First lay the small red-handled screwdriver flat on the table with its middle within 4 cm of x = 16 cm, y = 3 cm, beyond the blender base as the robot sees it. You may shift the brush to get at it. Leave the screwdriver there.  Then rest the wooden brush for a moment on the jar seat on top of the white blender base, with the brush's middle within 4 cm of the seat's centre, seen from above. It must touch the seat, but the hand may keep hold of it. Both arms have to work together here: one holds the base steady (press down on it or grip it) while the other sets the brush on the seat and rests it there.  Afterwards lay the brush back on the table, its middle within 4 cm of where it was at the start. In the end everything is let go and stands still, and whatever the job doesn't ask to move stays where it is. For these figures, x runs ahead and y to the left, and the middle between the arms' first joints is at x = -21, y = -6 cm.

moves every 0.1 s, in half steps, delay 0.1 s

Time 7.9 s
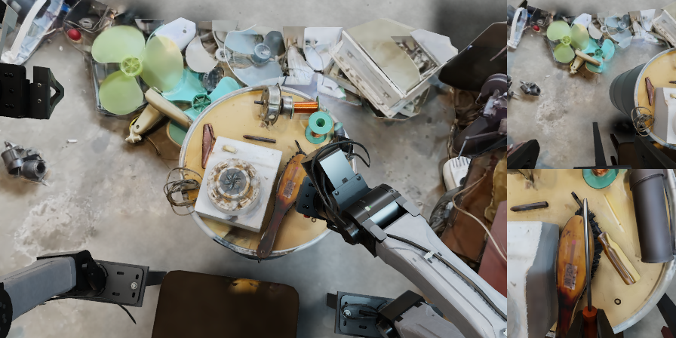C575 R529684287482593531595525479013 L419633318508590544599499485092

R484488528495450484490
R477498535496446486490
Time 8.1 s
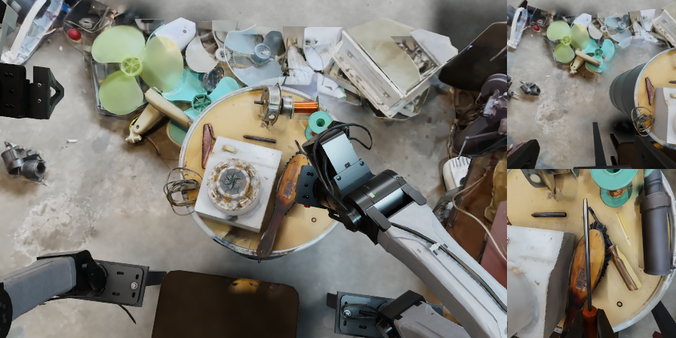C575 R528681290482594529597522489013 L419633318508590544599499485092

R470490544503444489490
R468482552508444493490
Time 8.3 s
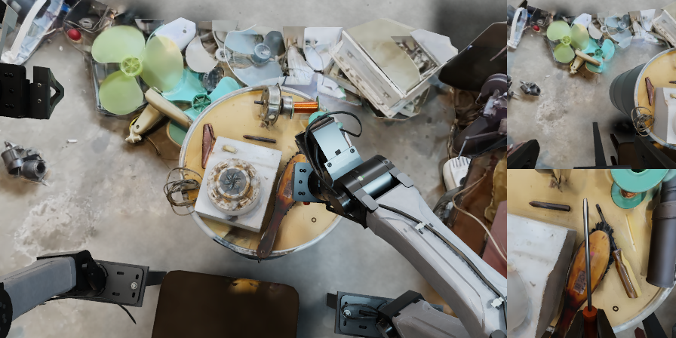C575 R526683292483595525598518501013 L419633318508590544599499485092

R466482553508442493490
R466482553508442493490
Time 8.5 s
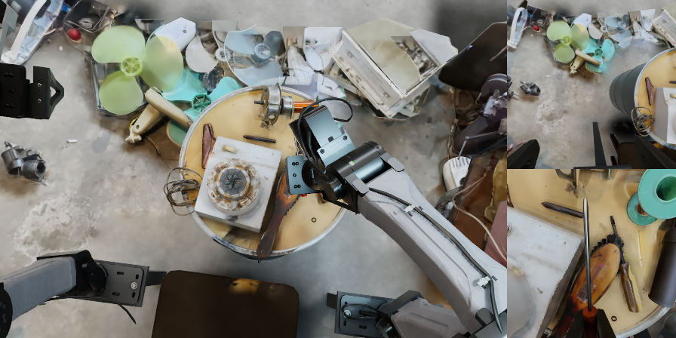C575 R524683296481595523598515515013 L419633318508590544599499485092

R466484553506442494490
R467484550506444494490
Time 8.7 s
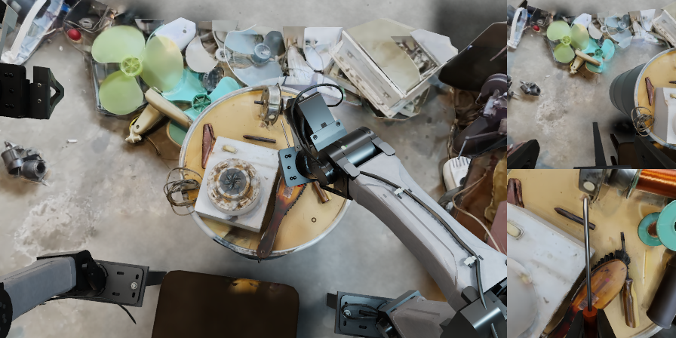C575 R521682301480595522595513529013 L419633318508590544599499485092

R469486549505444492490
R469486549505444492490
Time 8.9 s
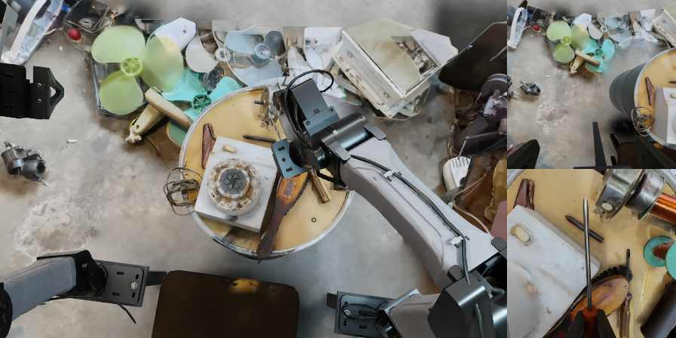C575 R518682305479595521590511542013 L419633318508590544599499485092

R470488546503444493490
R471488545503444493490
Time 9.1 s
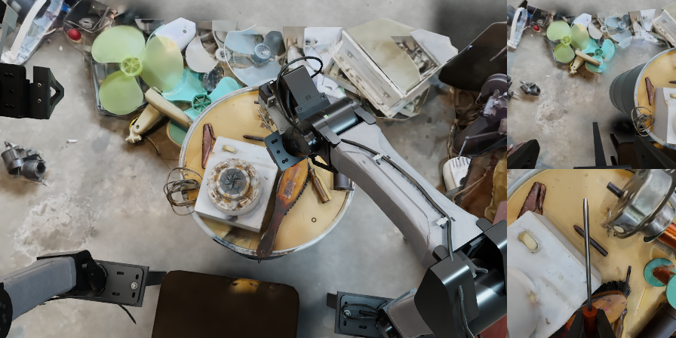C575 R515682310478596520584508554013 L419633318508590544599499485092

R471490545502444492490
R470490544502442492490
